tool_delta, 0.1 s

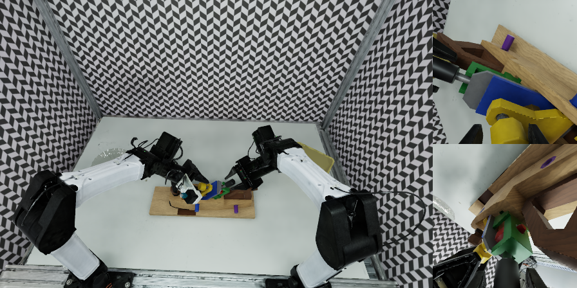R 56 661 396, -66 75 2, 50 46 -73, 35. L -43 682 395, 74 67 -1, -61 66 -44, 41. Camera 817, 1 76 65, 100 -1 0

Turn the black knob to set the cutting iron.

R501502499500501500489 L500500500500500500501
